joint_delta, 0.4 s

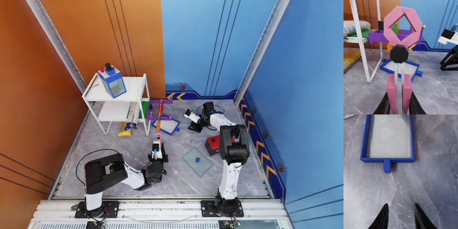R joints 4 117 82 -31 -32 -49, 459 -188 69, 33 55 -77, 86 -51 1, 35. L joints -67 113 37 69 -62 -10, 292 3 125, 100 -7 -4, -7 -100 7, 24. Camera -125 -63 879, 64 0 -76, -1 -100 -1

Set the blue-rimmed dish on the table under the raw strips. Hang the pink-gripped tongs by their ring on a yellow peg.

R500500500500500500501 L525611658511514519476
